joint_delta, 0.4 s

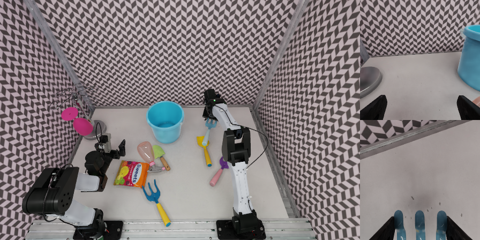R joints 9 140 129 -52 16 27, 581 -252 93, 47 -20 -86, -36 -93 2, 64. L joints 2 89 15 68 8 2, 379 291 136, 98 -11 -14, -11 -99 -1, 93. Camera -107 -58 881, 64 1 -77, 0 -100 -1

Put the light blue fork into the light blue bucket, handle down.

R505479498505509501489
